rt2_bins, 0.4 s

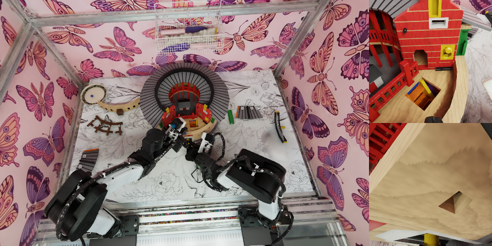R 322 -23 49, 86 38 -34, 3 -71 -71, 11. L 345 -6 151, 61 -73 -32, -77 -64 -1, 0. Camera 25 7 869, 44 -2 -90, -6 -100 -1

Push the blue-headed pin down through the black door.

0 128 128 128 128 128 128 255 128 128 128 128 128 128 255
